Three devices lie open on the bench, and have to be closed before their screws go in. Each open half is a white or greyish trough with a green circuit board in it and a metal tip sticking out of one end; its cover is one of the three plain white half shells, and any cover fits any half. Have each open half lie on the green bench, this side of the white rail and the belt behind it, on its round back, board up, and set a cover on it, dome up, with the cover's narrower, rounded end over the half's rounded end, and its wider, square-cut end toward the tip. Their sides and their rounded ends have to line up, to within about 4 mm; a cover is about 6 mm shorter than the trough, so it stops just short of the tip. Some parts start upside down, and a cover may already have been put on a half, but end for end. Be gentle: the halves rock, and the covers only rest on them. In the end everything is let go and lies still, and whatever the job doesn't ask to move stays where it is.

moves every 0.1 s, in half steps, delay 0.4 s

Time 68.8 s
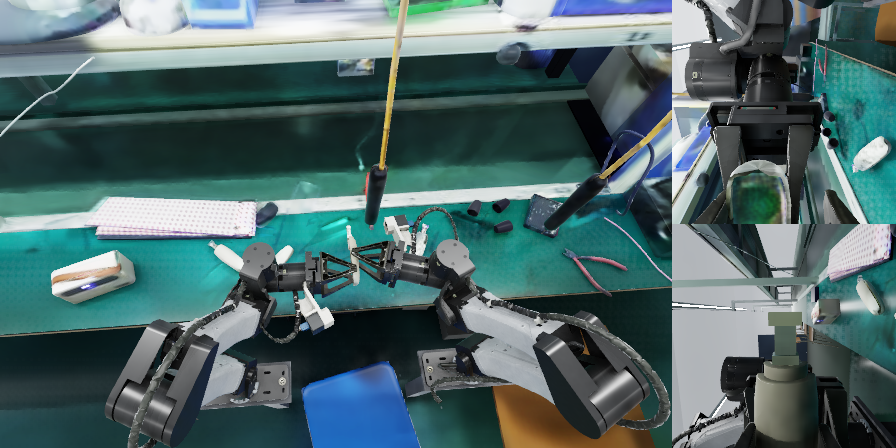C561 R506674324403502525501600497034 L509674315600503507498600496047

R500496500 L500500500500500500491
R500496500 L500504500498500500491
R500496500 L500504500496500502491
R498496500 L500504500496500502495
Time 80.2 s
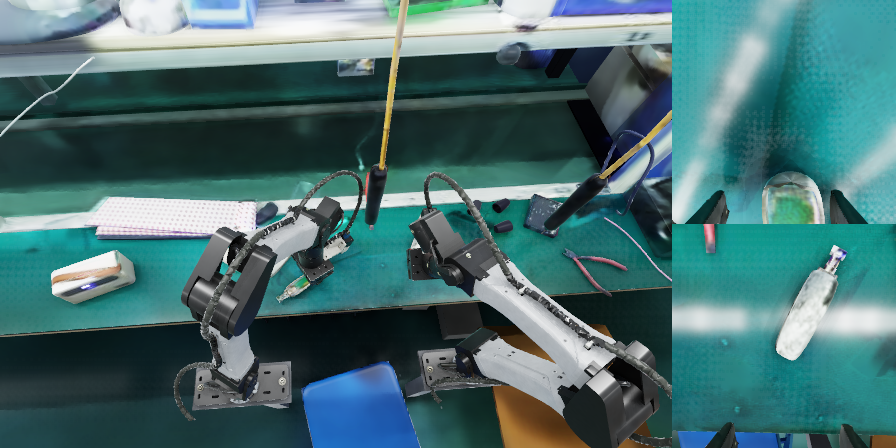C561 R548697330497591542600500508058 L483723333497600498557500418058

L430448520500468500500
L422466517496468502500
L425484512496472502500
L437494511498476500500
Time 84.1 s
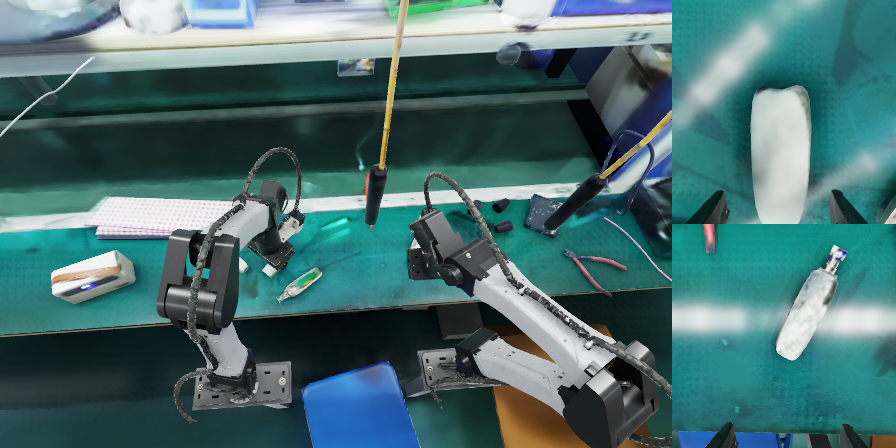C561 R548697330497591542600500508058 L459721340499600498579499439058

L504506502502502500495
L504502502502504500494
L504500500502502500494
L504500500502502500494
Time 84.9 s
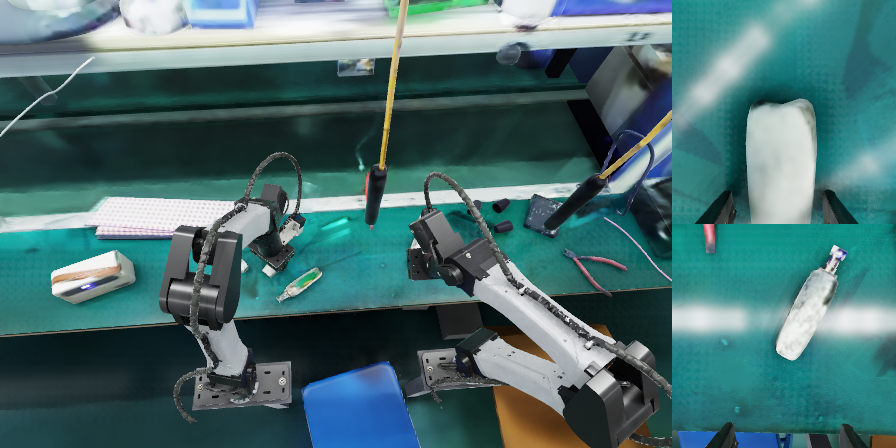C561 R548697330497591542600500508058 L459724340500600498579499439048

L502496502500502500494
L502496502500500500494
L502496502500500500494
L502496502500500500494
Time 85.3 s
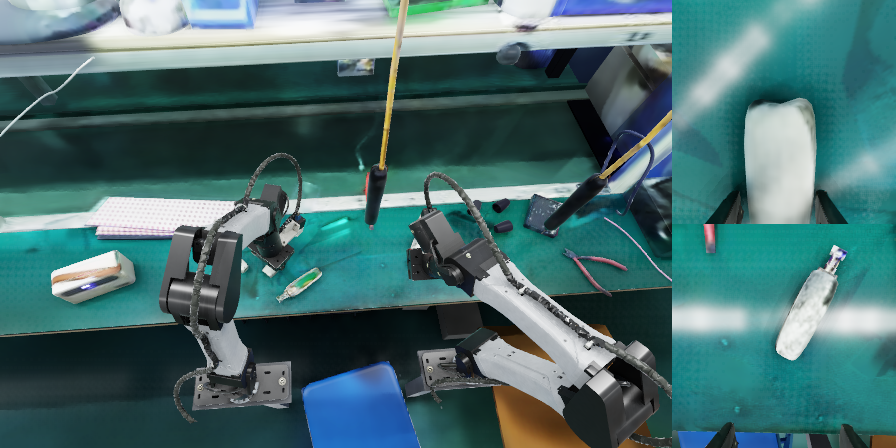C561 R548697330497591542600500508058 L459724340499600498579499439040

L502498502500500500495
L500498502500500500495
L500500500500500500507
hold
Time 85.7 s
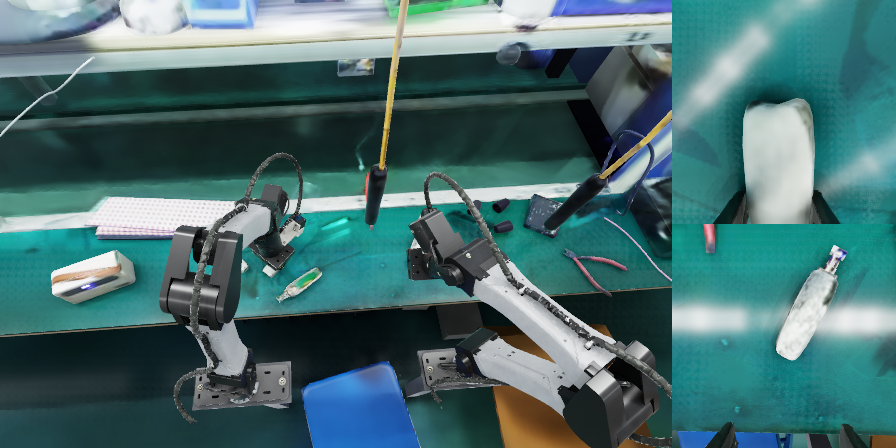C561 R548697330497591542600500508058 L459724340499600498579499438036

hold
hold
hold
hold
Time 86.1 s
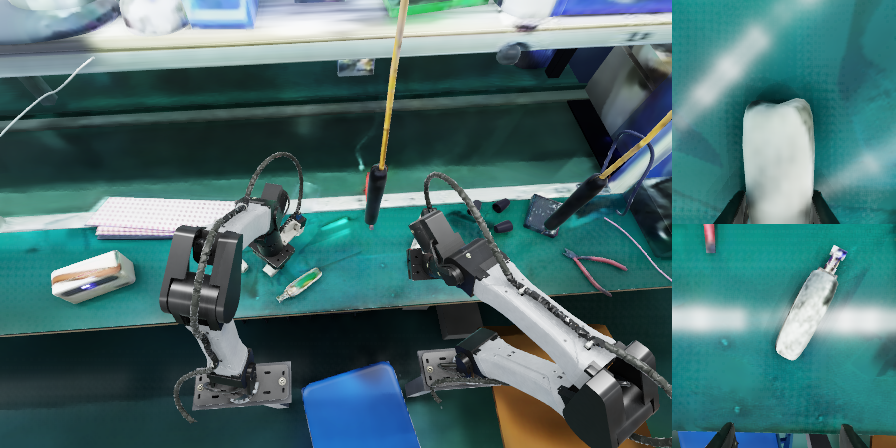C561 R548697330497591542600500508058 L459723341500600498579499438036

L500496500
L500488500
L500472498500506500500
L502454496500512502500
L512444481500524502500
L521438468500534504500
L524452458498534504500
L520468458498528504500
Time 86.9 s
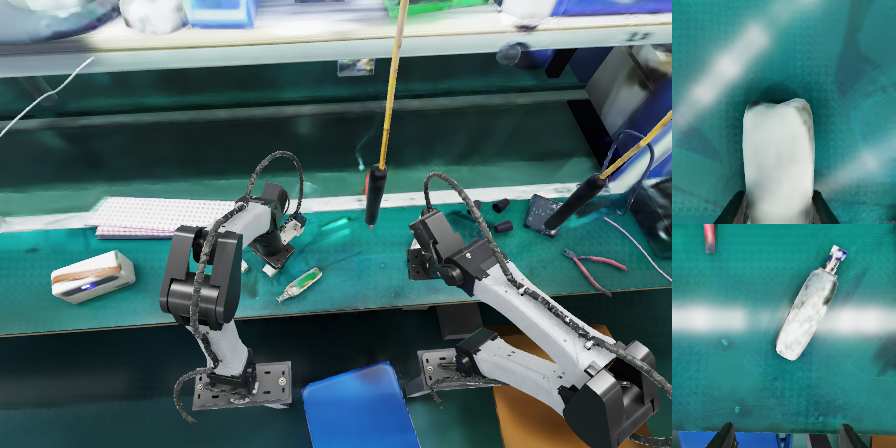C561 R548697330497591542600500508058 L459722340499600497578498437036

L511482463498520504500
L505488466498516504500
L501492468497512506500
L498496474500510504500
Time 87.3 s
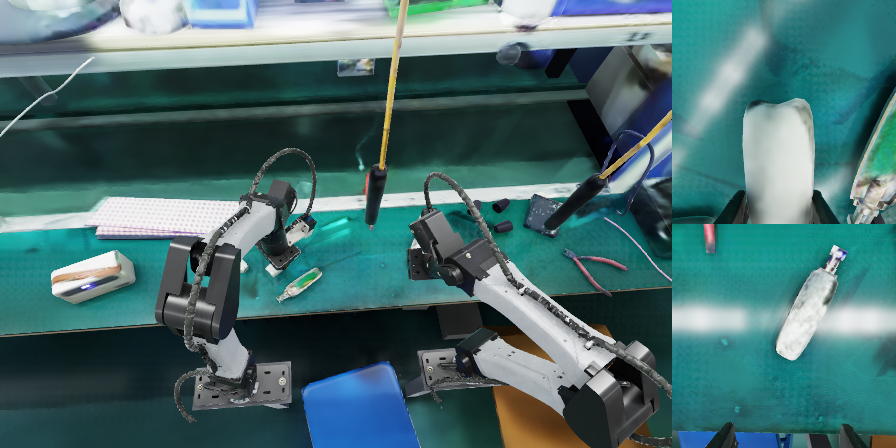C561 R548697330497591542600500508058 L464715336499600496566498425036

L498496476500508504500
L500496478500508504500
L502496478502508504500
L500498480502508504500
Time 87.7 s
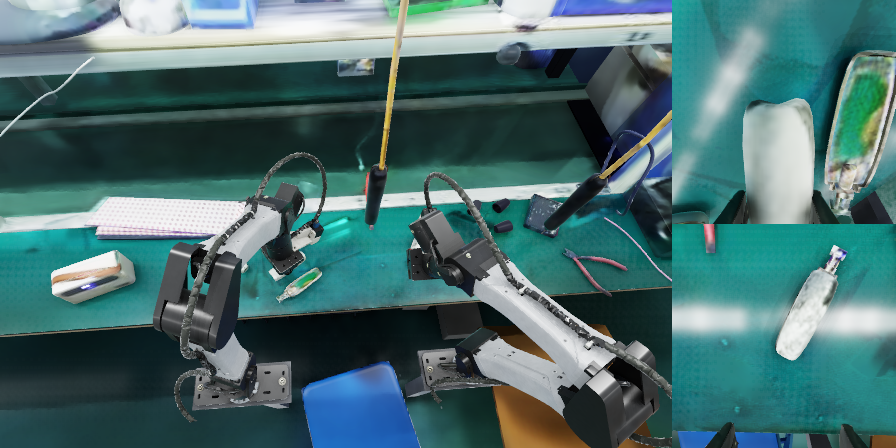C561 R548697330497591542600500508058 L466714333498600495561498421036

L495496484502504504500
L493496491
L491496491
L491496491
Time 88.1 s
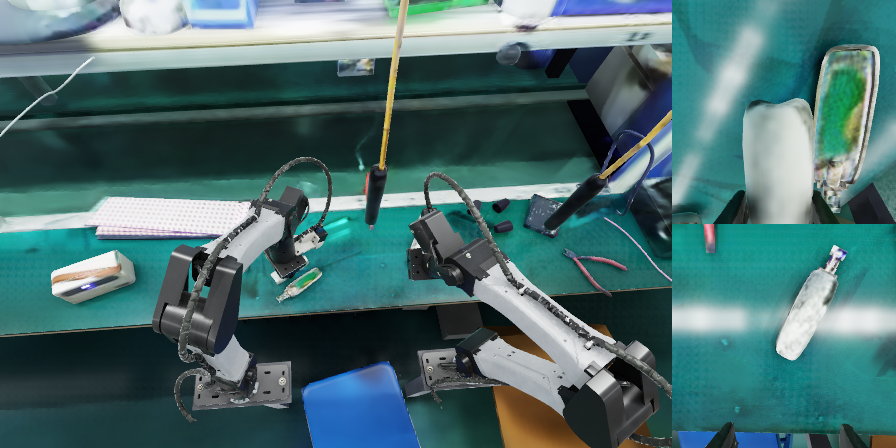C561 R548697330497591542600500508058 L468714330497600495558497418036

L493496491
L495496494
L496498498
hold
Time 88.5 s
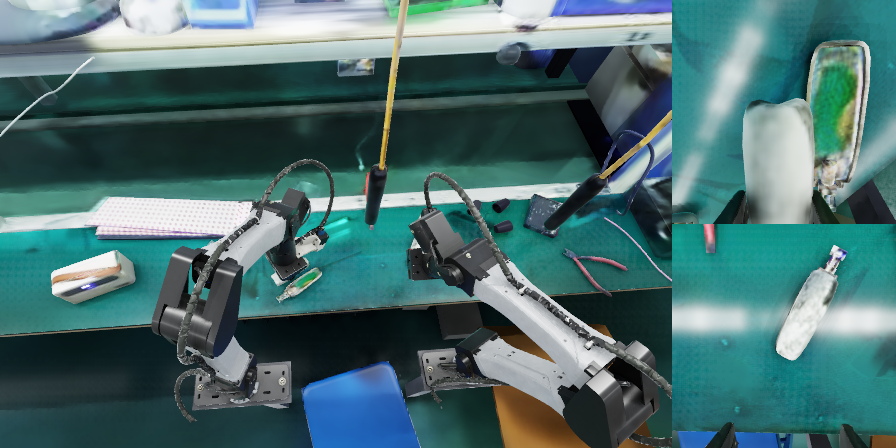C561 R548697330497591542600500508058 L467714330496600495557498418036

hold
hold
hold
L506502497
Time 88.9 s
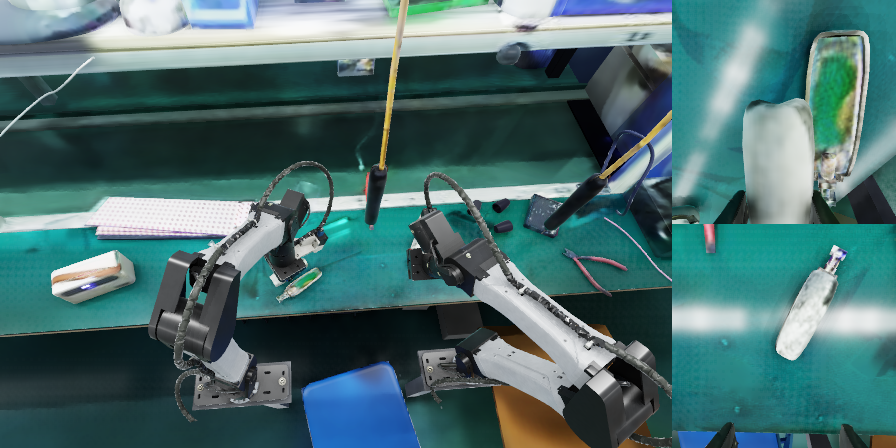C561 R548697330497591542600500508058 L467713329495600496557499418036

L512504495
L527506490498496498500
L535508489498492498500
L533508491498490498500
L531512491498490498500
L527516492498488498500
L525520494498490498500
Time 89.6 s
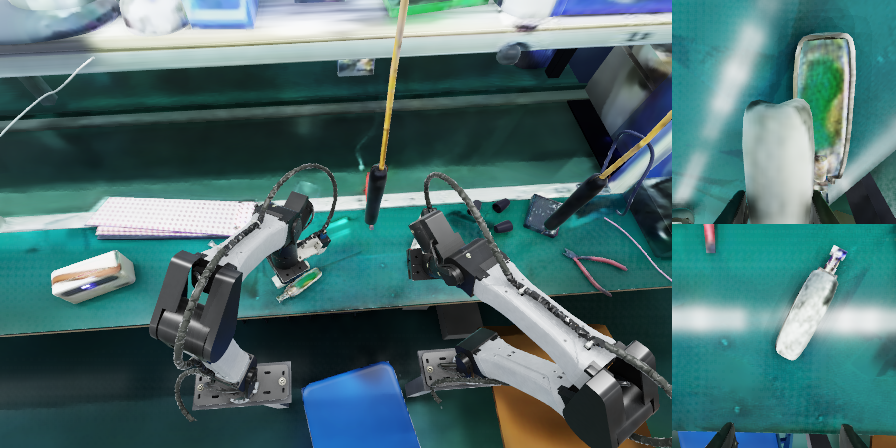C561 R548697330497591542600500508058 L470714328495600496556499417036

L522520498498490498500
L518522502498492498500
L516526501498494498500
L514526501498494498500
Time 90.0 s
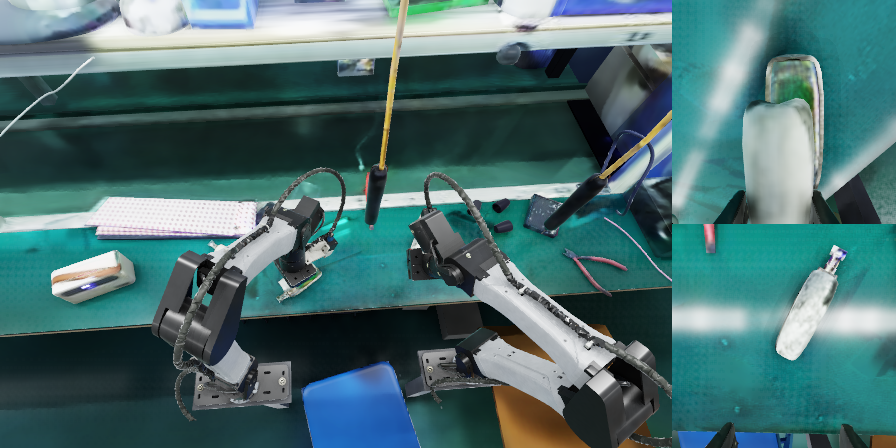C561 R548697330497591542600500508058 L473714326494600496558500418036

L512524503498496496500
L512520505498496496500
L510516505
L510514505
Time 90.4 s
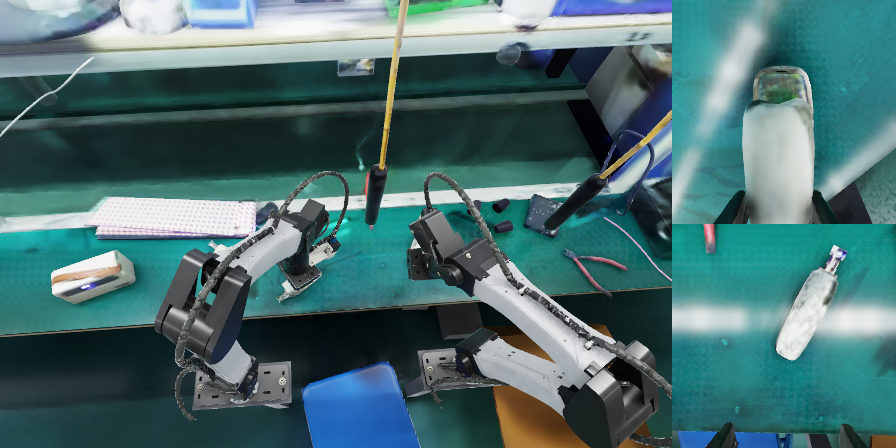C561 R548697330497591542600500508058 L474716325494600495559500419036

L508514503
L508514503
L508514503
L508510503
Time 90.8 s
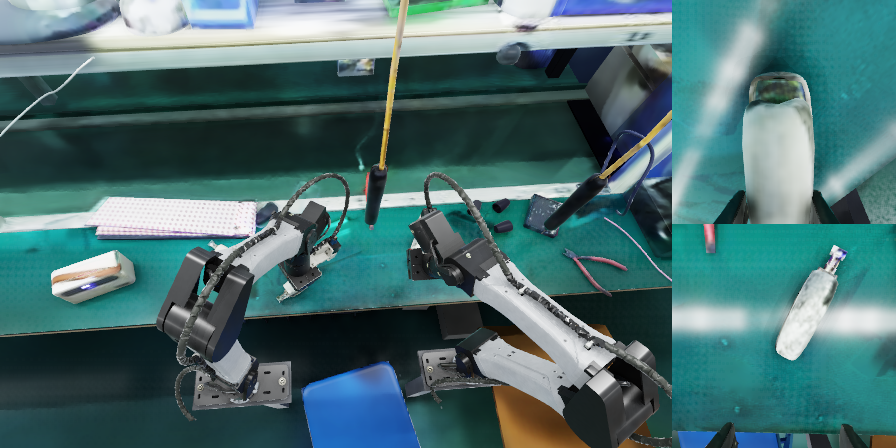C561 R548697330497591542600500508058 L475717325494600496559500420036

L506506503
L502502502
hold
hold
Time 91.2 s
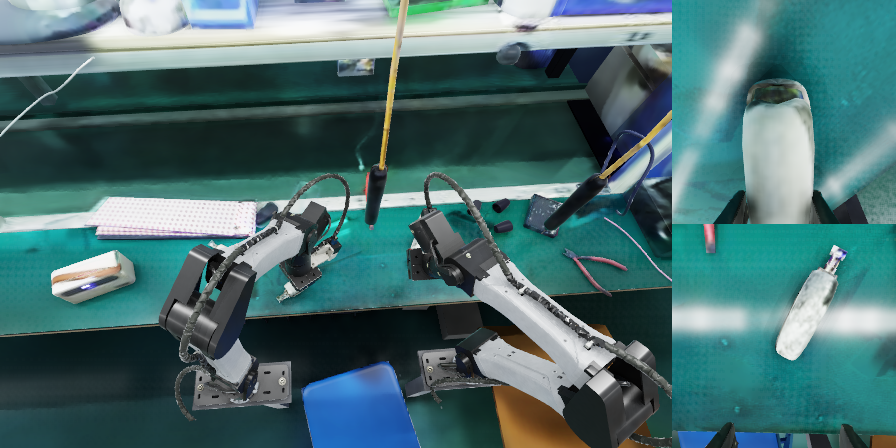C561 R548697330497591542600500508058 L475719325495600494560498420036

hold
hold
L500500498500500502523
L500500498500500502523
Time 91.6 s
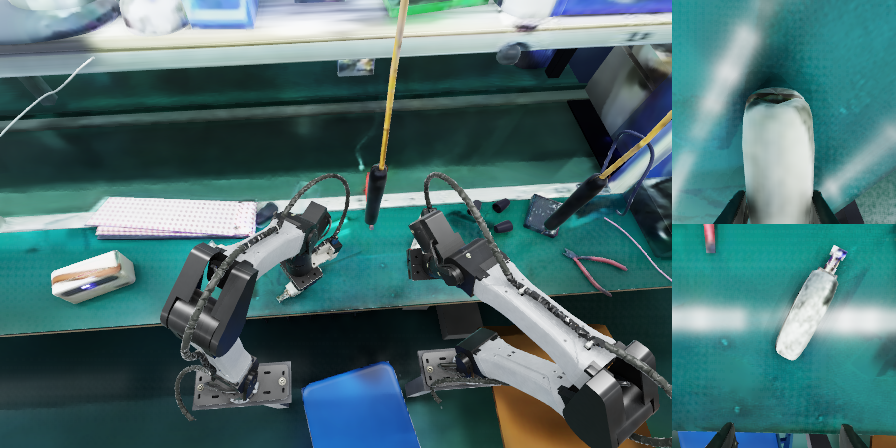C561 R548697330497591542600500508058 L476719326496600495560498420036

L498500500500500502514
hold
hold
hold
hold
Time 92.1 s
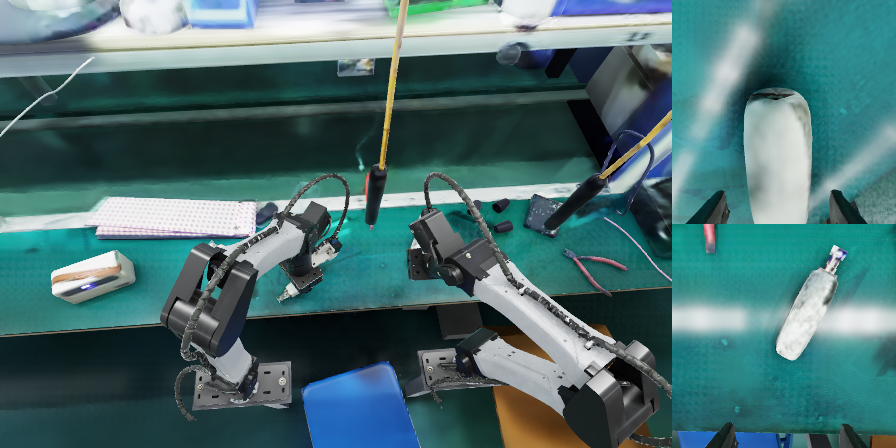C561 R548697330497591542600500508058 L476719326496600494561498421058

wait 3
L500492500
L500484500500498500500
L500470500500488498500
L502456504502480496500
L497448510506466495500
L493446509509456493500
L479454512507446493500
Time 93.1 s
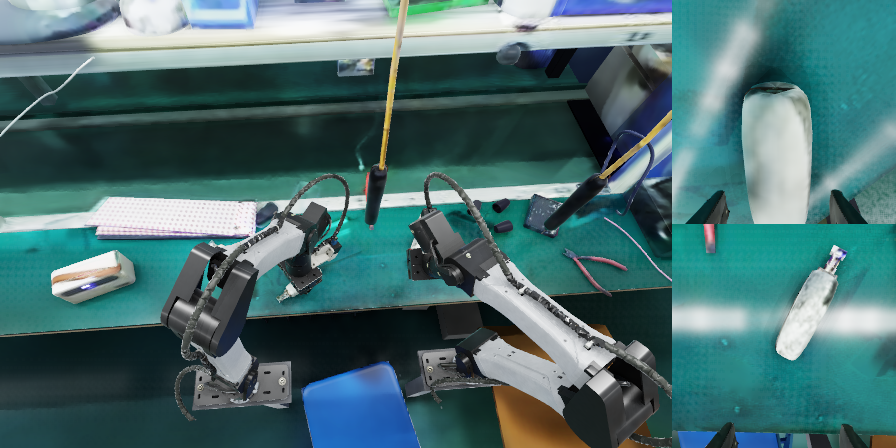C561 R548697330497591542600500508058 L475718325495600493562498421058

L467462515507442491500
L460468521507440491500
L458470523507442491500
L458472521507444491500
